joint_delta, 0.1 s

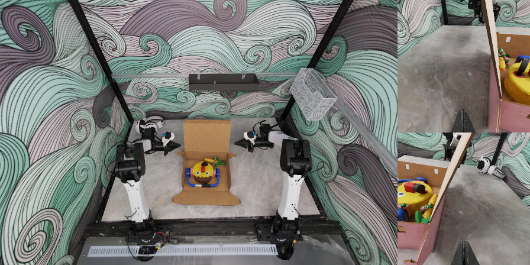R joints -3 129 91 -45 -78 -92, 438 -160 118, 8 98 -20, 98 -4 17, 0. L joints 7 123 77 -20 75 66, 442 186 101, 21 -95 -24, -98 -21 -2, 0. Camera -128 62 890, 65 0 -76, -1 -100 -1

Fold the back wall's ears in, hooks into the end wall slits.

R482544519384508462500 L510534527444522536500
